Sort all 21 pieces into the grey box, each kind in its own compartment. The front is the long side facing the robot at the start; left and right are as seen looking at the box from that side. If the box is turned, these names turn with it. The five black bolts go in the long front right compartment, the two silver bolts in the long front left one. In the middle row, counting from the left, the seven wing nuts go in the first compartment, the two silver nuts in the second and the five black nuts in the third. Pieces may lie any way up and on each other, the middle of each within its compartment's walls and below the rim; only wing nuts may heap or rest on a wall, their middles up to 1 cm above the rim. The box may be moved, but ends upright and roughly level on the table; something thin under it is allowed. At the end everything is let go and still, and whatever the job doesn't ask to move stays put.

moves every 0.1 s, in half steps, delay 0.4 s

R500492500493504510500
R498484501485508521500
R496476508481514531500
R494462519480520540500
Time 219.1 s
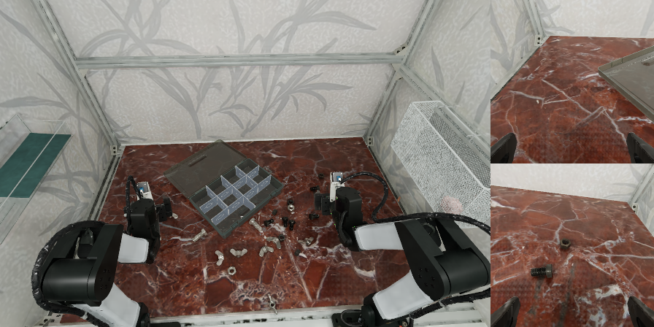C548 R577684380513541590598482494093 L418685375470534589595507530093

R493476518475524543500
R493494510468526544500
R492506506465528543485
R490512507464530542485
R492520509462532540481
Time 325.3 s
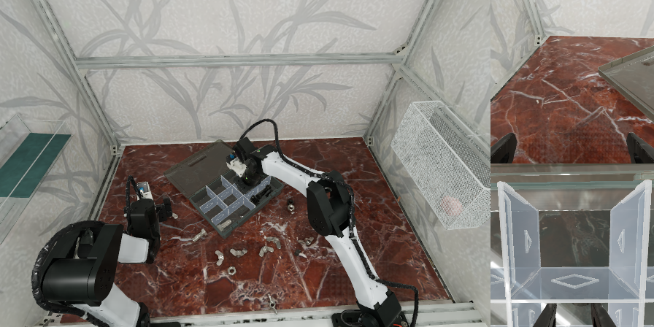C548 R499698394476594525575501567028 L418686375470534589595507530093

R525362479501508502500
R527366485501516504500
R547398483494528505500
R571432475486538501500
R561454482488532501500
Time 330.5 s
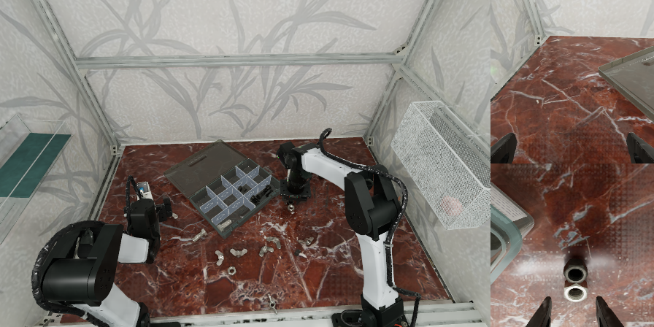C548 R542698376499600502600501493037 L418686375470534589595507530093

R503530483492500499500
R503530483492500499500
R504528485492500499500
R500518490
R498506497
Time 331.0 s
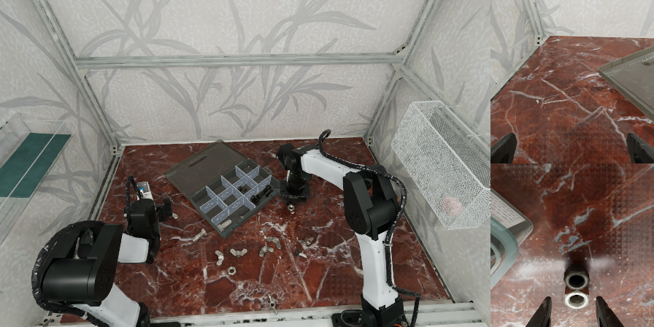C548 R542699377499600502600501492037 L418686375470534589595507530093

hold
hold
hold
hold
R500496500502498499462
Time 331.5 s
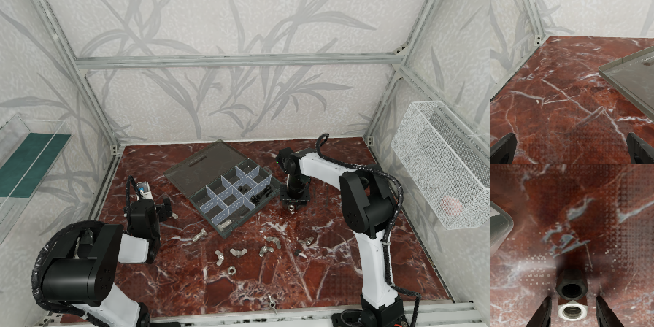C548 R543703375501600499600499492037 L418686375470534589595507530093

R500496500502500499462
R500494500502500499477
R500494500500500500477
R500468500500500500477
R500444500
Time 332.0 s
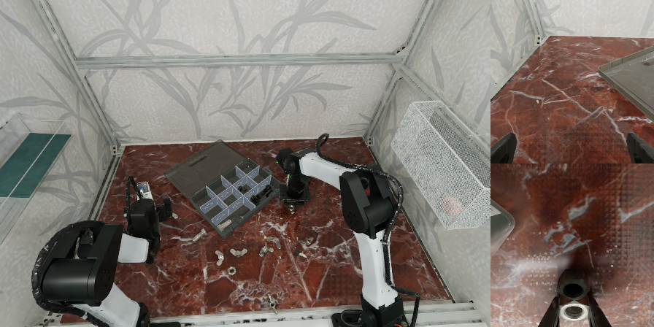C548 R542703375500600498600500492023 L418686375470534589595507530093

R494422502504494502490
R491406504505490504490
R467406502512476509490
R446404500517464513490
R420412496519458513490
R406418497522456513490
R411426501522460513490
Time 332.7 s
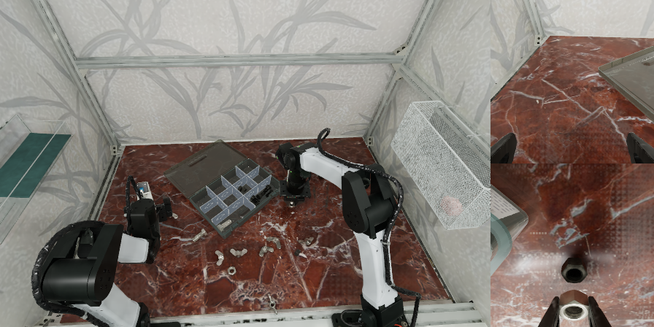C548 R542697375500600498600499493023 L418686375470534589595507530093

R415434503521462512490
R414436508524462512490
R411438511524464512490
R404450508523462511490
R403460509523462508490
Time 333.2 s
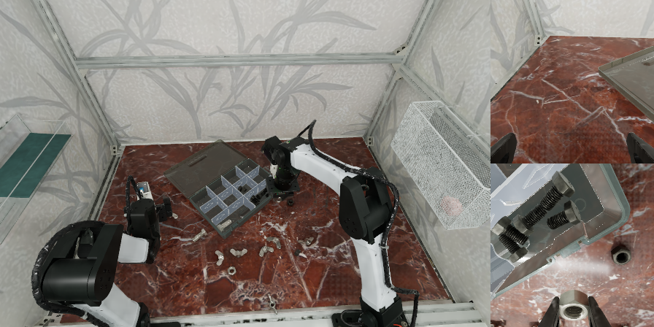C548 R528688374495600505599504516023 L418686375470534589595507530093

R407474511522464506490
R405484513521462505490
R403486517524462505490
R411484521526464505490
R418494523529464506490
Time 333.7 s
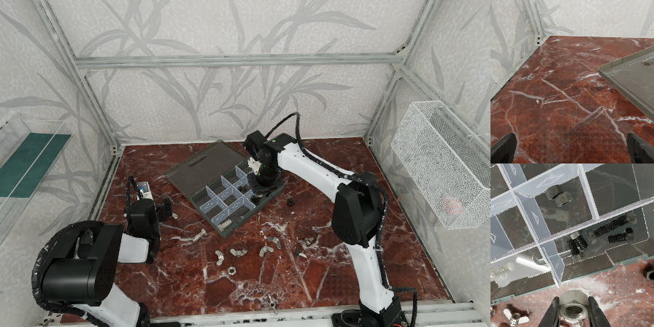C548 R511680375486598514593508537023 L418686375470534589595507530093

R420504526531462505490
R433526537526470505490
R444540541522478506490
R458530538519486506490
R469526535516492505490
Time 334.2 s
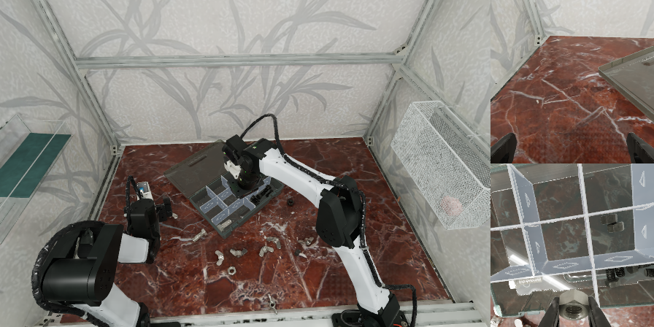C548 R495681375481596519582505557023 L418686375470534589595507530093

R474524529514494505490
R475528526511496505490
R479530523510496503490
R483526520508496501490
R484518519508496501490
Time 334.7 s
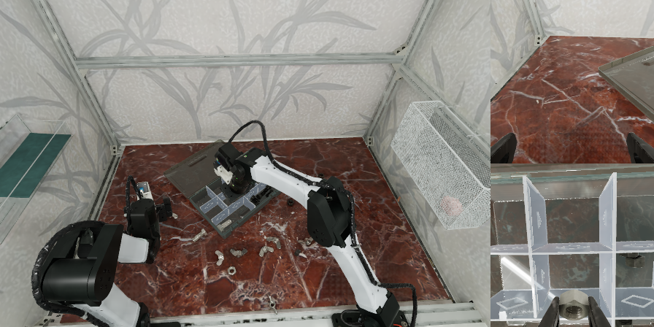C548 R489689379477595524576502565023 L418686375470534589595507530093

R483514517510496503490
R483512520508496504490
R483510520508496504490
R483510517508498504490
R485504516508498504490
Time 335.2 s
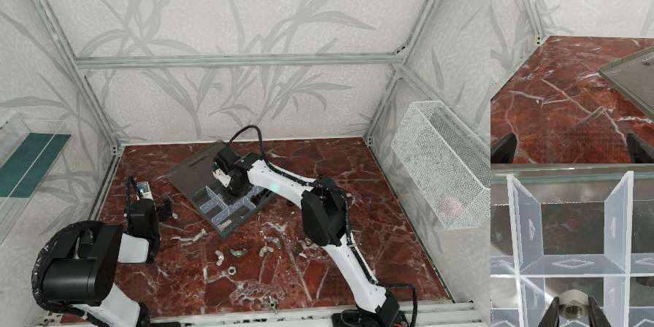C548 R487695380477594524576502565023 L418686375470534589595507530093

R488498514507498502490
R489496513507498502490
R489496513507498502490
R489496513507498502490
R489496513507498502490
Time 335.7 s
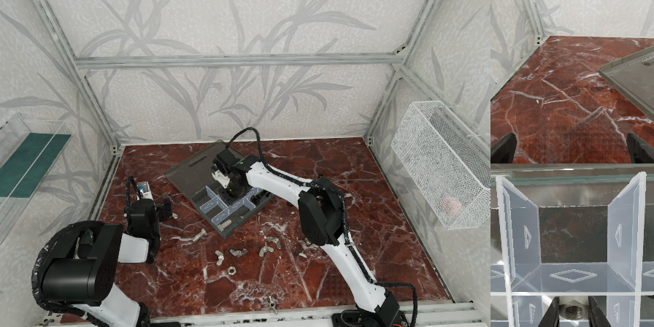C548 R486697381477594524576502566023 L418686375470534589595507530093

R491496512507498502490
R492494509507498502490
R493492508
R494492505
R496494501
R497494500
R499494498
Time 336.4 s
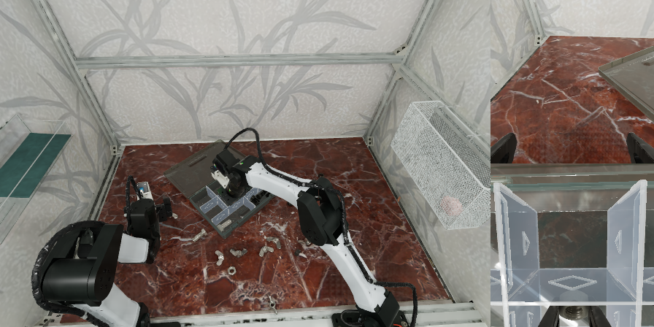C548 R485698382476594526575501566023 L418686375470534589595507530093

R499496498
R499496498
R499496498
R499496498
R499496498
hold
hold
R500496500
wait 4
R502496499500500500514
R502494499500500500507
R502494499500500500506
R502492499
R507472492
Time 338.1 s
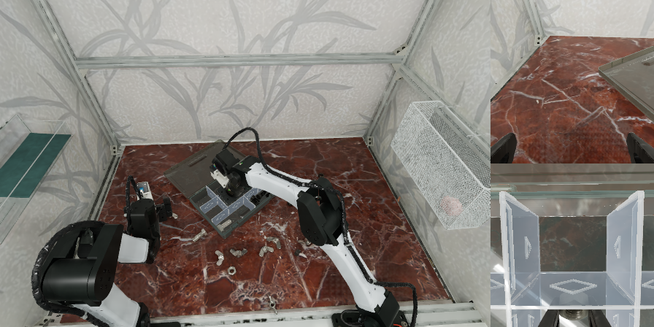C548 R485698383475593527575500566023 L418686375470534589595507530093

R514452485
R522416476
R529384469
R534384468498502501500
R536402468496504498500
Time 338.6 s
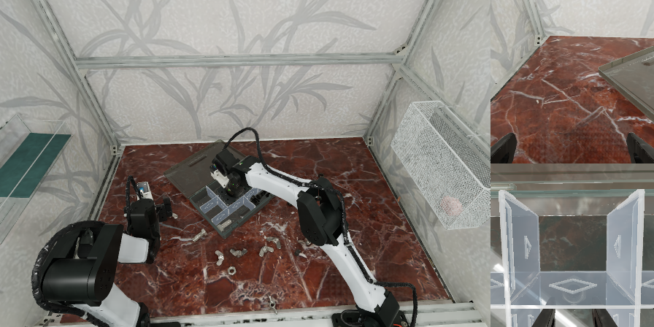C548 R485698383476593527575500566030 L418686375470534589595507530093

R557442476491508494500
R582474480487512492500
R573492484487512492500
R585502490487514492500
R586508496488514494500
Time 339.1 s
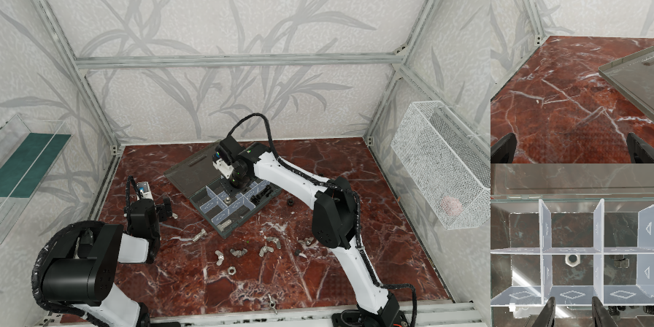C548 R489680379475592528575500566030 L418686375470534589595507530093

R598516492485514493500
R576508496490512497500
R574506500492510499505
R575512497492508499505
R584518496490508497500
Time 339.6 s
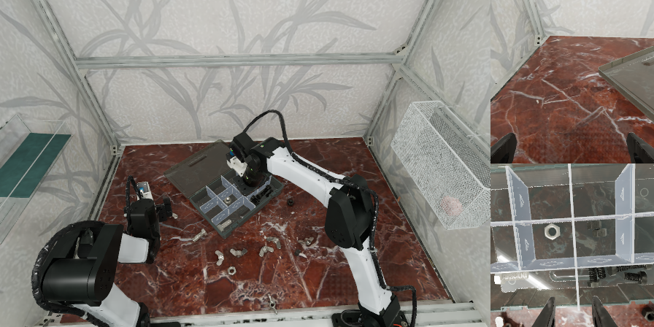C548 R503678377481595524579500561030 L418686375470534589595507530093

R569516499493506498500
R570518504494508499500
R571520502494508499500
R582526500490508497500
R566520499492506499500
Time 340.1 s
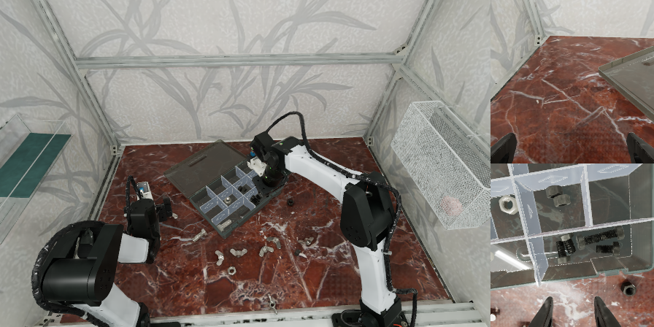C548 R519681377487597520584501555034 L418686375470534589595507530093

R560522501493506498500
R551524495494506499500
R545524494494506499500
R541520495494506499500
R538516497494506499500
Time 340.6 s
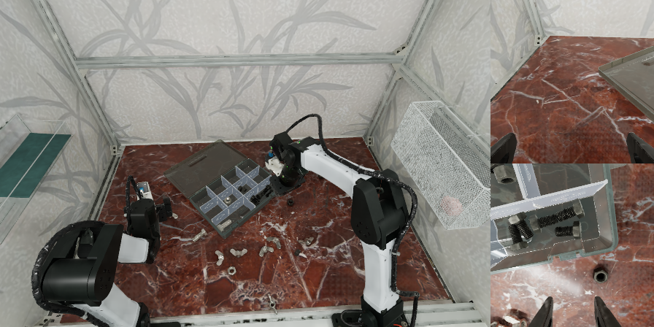C548 R533685379490598517587500549034 L418686375470534589595507530093

R528518497494504499500
R520522493494502499500
R516524491494502499500
R516530491493502498500
R517532493493504498500
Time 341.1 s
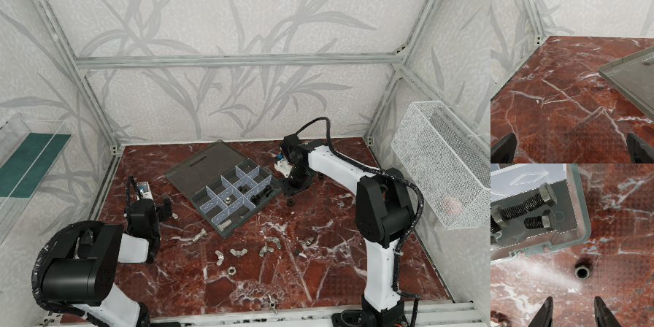C548 R540688380492599515589500545034 L418686375470534589595507530093

R517532493493504498500
R517532490490504497500
R516530488490504497500
R515528489490502497500
R515528489490502497500
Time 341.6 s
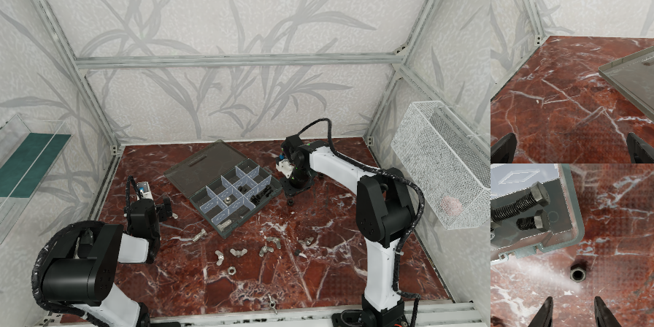C548 R541690381492598516589500545034 L418686375470534589595507530093

R513528488490502497500
R512528489490502497500
R511526487490502497500
R507522490493502498500
R504516492
R501506494
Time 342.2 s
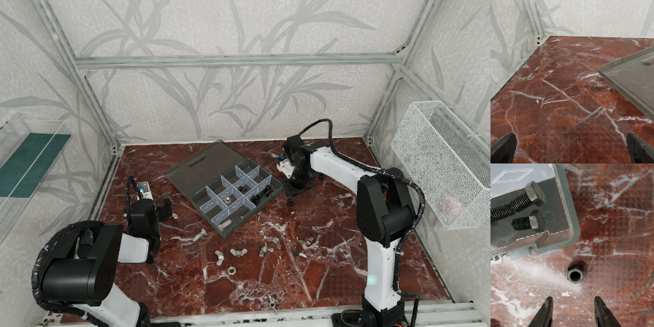C548 R542690381493599516590500544034 L418686375470534589595507530093

R498502501
hold
hold
hold
hold
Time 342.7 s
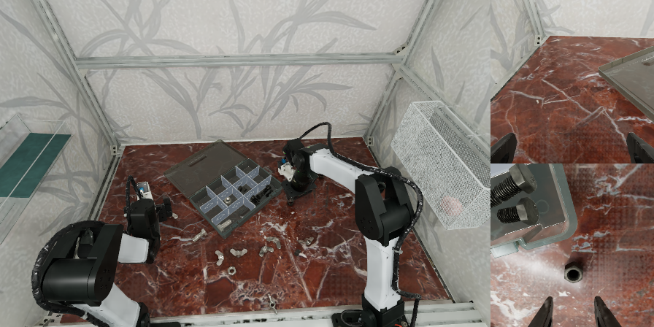C548 R543694379494599512590500543034 L418686375470534589595507530093

hold
R498512504
R498524507
R496532508
R498526504
R498522504
R498516504
R498518504
R498520501
R498520501
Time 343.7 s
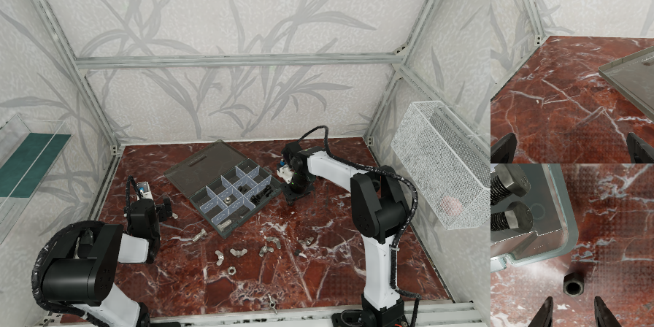C548 R543698380494599512590500543034 L418686375470534589595507530093

R498520501
R498514501
R500508500
hold
hold
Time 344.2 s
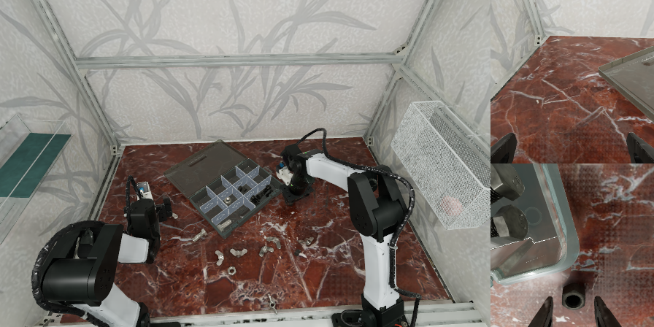C548 R542701381494599512590500543034 L418686375470534589595507530093

hold
hold
hold
hold
hold
hold
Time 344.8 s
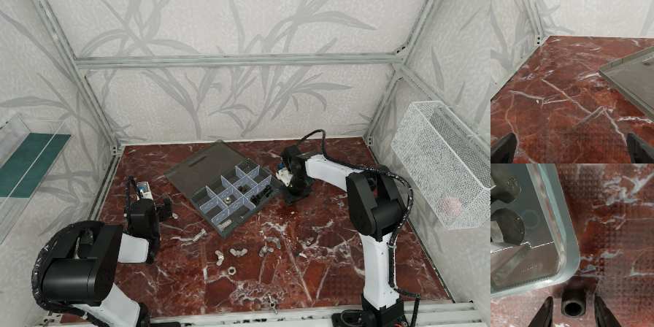C548 R542703381494599513590500543034 L418686375470534589595507530093

R500498500500500500465
R500496500500500500465
R500496500500500500480
R500496500500500500480
R500472497500500500480
R502448493
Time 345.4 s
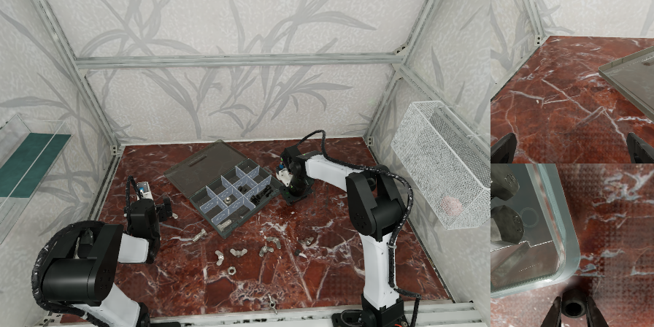C548 R542703381494599512590500543020 L418686375470534589595507530093

R503424490501498502490
R500398493504496505490
R478388504507490512490
R460390510507486517490
R438408513507480520490
R425424510505478521490
R412436508503474520490
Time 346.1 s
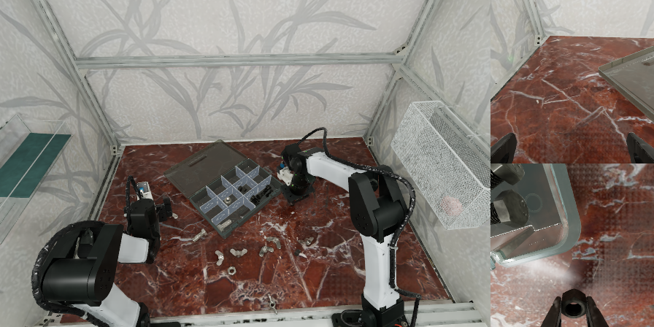C548 R543698379495599509590501543020 L418686375470534589595507530093

R404452508500474520490
R405468510499474518490
R407476509499476518490
R430480502498482514490
R425480506499480516490
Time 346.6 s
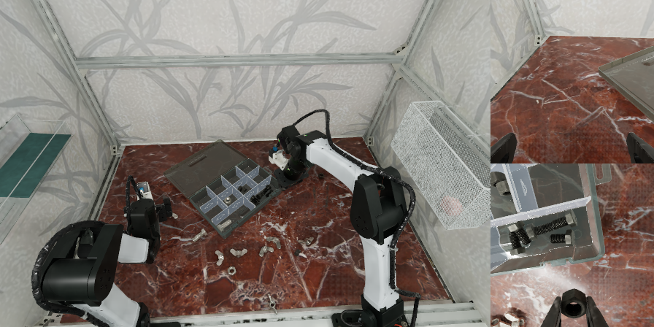C548 R532682384482597514586508551020 L418686375470534589595507530093

R420482509500480517490
R406482517503476520490
R403498514504476522490
R405510510504474522490
R425534506503480518490
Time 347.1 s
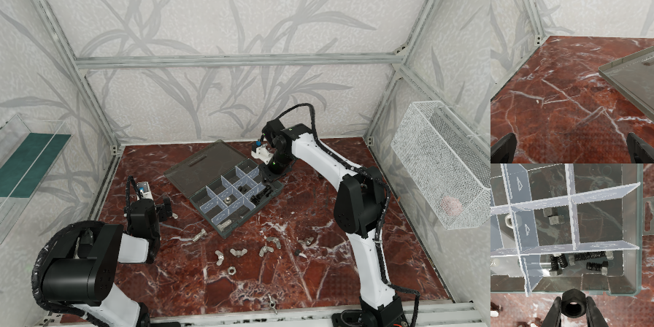C548 R517679387472595512579516559020 L418686375470534589595507530093

R437542512506484515490
R452534513508488511490
R459532512507492510490
R464532512506492508490
R466532508505492506490
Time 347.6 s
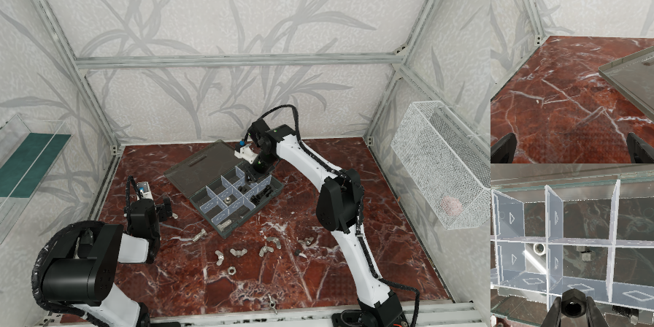C548 R503683390462592508570523567020 L418686375470534589595507530093

R468532506504494505490
R471526504504494505490
R472522503504494505490
R475518503504494505490
R475518503504496505490
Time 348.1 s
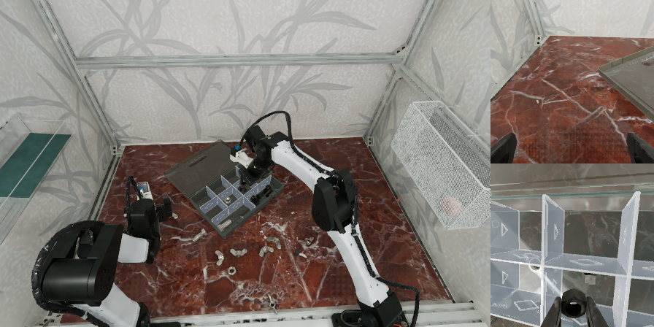C548 R499690392459591509569524569020 L418686375470534589595507530093

R477520502504496505490
R478518501502496503490
R480512500501496504490
R481506501502496503490
R481500501504496505490
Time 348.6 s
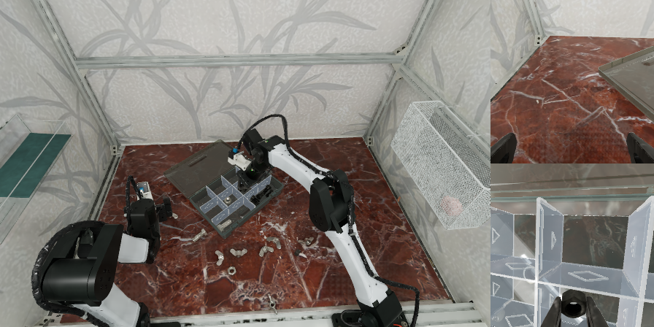C548 R497694393459591509568524569020 L418686375470534589595507530093

R481496501504496505490
R481494501504496505490
R484494502504496505490
R487496502
R492494506
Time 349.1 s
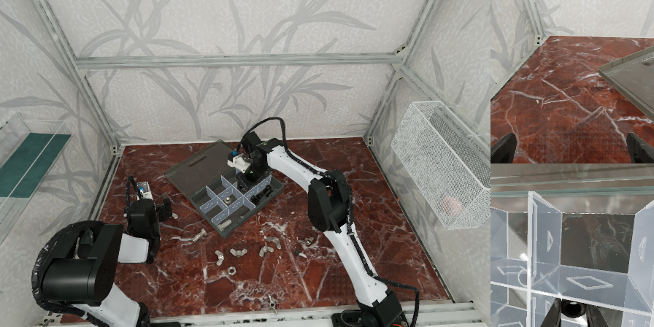C548 R496696393459591509568524570020 L418686375470534589595507530093

R496494505
R498496504
R500496503
hold
hold
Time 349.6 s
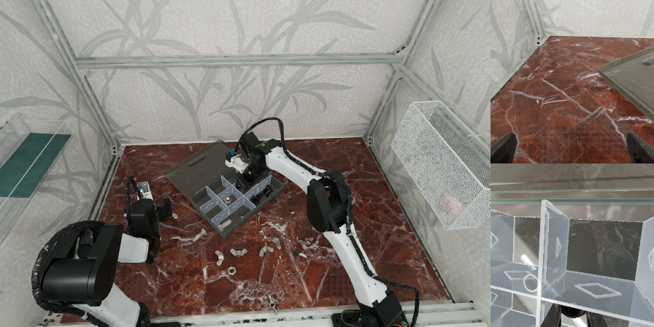C548 R494696392458590509566524571020 L418686375470534589595507530093

hold
hold
hold
R503500500500502500514
R503500500500502500507
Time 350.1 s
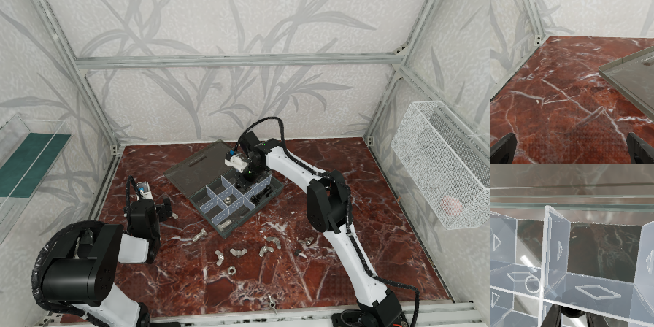C548 R494696393457590510566524571020 L418686375470534589595507530093

R504498499500502500506
R502498496
R511478492
R521458487
R536424481
R547392476
